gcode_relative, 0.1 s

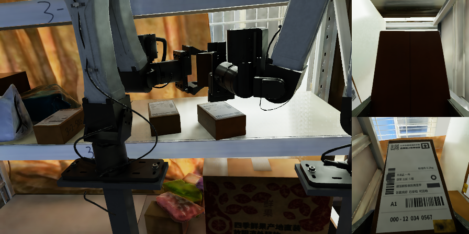R 247 32 173, 93 36 0, -1 3 -100, 92. L 291 48 169, 48 -88 -2, 1 -2 100, 79. Camera -416 8 296, 92 18 -35, 17 -98 -8

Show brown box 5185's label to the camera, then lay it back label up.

T1 G91 G1 X0.0 Y0.0 Z0.0 A0.0 B0.0 C0.0 S92.2
T2 G91 G1 X0.0 Y0.0 Z0.0 A0.0 B0.0 C0.0 S73.6
